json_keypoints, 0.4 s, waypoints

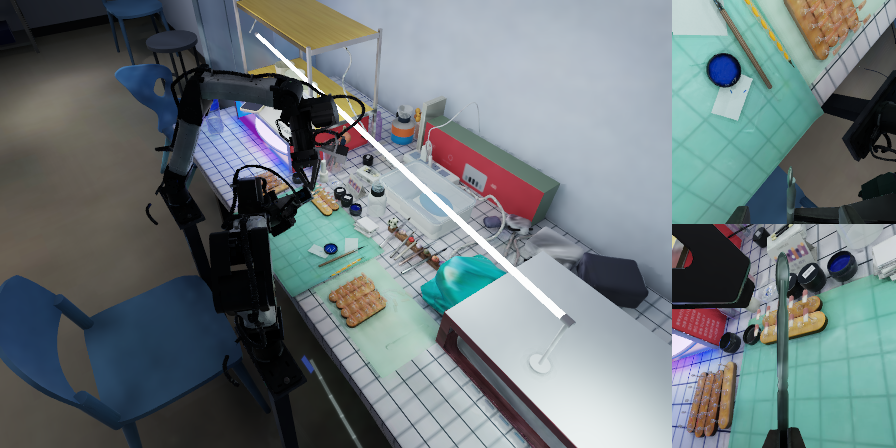R 215 -47 161, 77 44 -46, 7 -78 -62, 4. L 282 -43 205, -20 -58 -79, -49 -64 60, 41. Camera -133 -806 907, 39 60 -70, 84 -55 -1
{"right": {"points": [122.2, -99.5, 217.1, 213.9, -37.7, 169.0, 215.7, -56.8, 154.0]}, "left": {"points": [305.1, 27.2, 299.4, 266.5, -62.5, 223.2, 296.6, -23.5, 186.7]}}

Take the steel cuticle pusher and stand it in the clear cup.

{"right": {"points": [122.2, -99.5, 217.5, 214.1, -39.5, 167.9, 215.5, -55.2, 155.6]}, "left": {"points": [301.5, 15.2, 282.0, 264.8, -74.1, 204.6, 294.6, -35.2, 169.2]}}
